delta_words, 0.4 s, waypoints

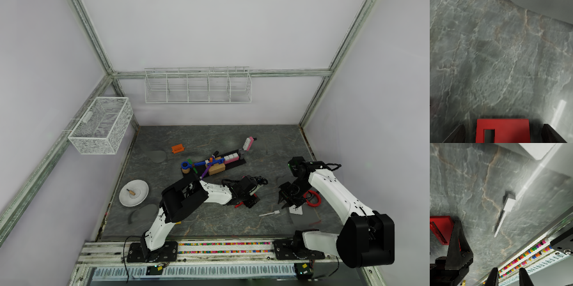R 302 757 277, -27 95 -15, 51 0 -86, 19. L 200 856 366, 57 74 34, 53 -1 -85, 71. Camera 871, 1 77 64, 100 -1 0

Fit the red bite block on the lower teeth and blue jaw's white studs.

R right 0 open 1 L right 1 up 1 away 1 tipaway 0 close 3
